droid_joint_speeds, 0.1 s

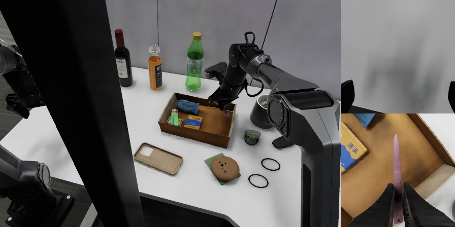R joints 26 129 -110 2 66 -24, 443 -83 98, 14 13 -98, 74 -67 2, 8. L joints 28 74 -44 -2 53 17, 211 422 131, 15 8 -99, 23 -97 -4, 99. Camera -183 -91 653, 68 20 -70, 29 -96 0

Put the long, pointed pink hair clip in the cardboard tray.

[0.01, 0.32, -0.24, -0.02, 0.11, 0.06, 1.00, 0.00, 0.00, 0.00, 0.00, 0.00, 0.00, 0.00]
